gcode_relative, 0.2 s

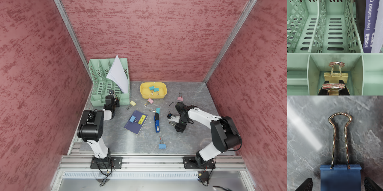R 241 -219 22, -1 -1 -100, 85 -52 0, 73. L 463 309 76, 87 7 -49, 8 -100 0, 15. Camera -118 71 886, 61 -1 -79, 0 -100 1

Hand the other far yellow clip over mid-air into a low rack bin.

T1 G91 G1 X-0.3 Y-0.2 Z-0.7
T2 G91 G1 X-0.9 Y0.0 Z-10.7 A0.0 B0.0 C0.0 S0.0
